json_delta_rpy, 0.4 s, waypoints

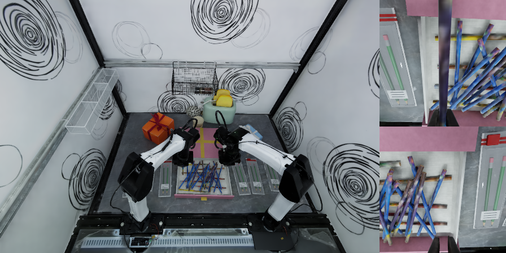R 254 -115 129, -2 -1 -100, -2 -100 1, 11. L 255 114 117, -4 1 -100, 1 -100 -1, 6. Camera -117 97 884, 64 -2 -77, -1 -100 2

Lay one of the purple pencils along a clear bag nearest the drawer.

{"right": {"position": {"x": -2.4, "y": 0.3, "z": 1.6}, "rotation": {"roll": -0.1, "pitch": -0.1, "yaw": -0.9}, "grip": 0.11}, "left": {"position": {"x": 2.1, "y": -0.3, "z": 13.0}, "rotation": {"roll": -0.3, "pitch": -1.6, "yaw": -2.0}, "grip": 0.00}}
